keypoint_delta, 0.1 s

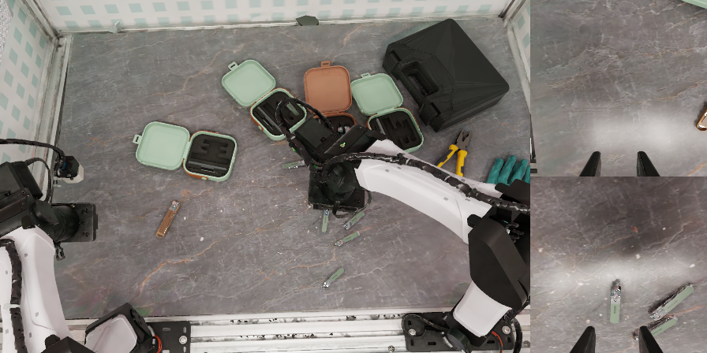R 115 819 268, 0 100 0, 99 0 -11, 33. L -354 779 224, -1 94 33, 100 0 2, 28. Camera 880, -2 93 37, 100 2 0

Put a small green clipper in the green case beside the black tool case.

R499522490500501498499501494 L500500500496500500505500500
